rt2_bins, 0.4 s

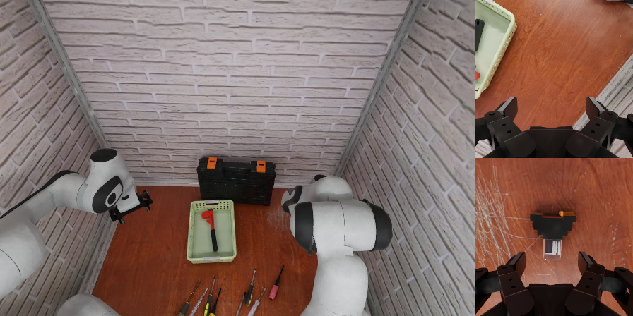R 496 -382 66, 0 1 -100, -26 -97 -1, 65. L 370 326 314, 0 0 -100, -57 82 0, 85. Camera -121 -52 1157, 69 0 -73, 2 -100 1

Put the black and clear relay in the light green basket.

0 128 128 115 127 127 126 61 128 128 128 128 128 128 0
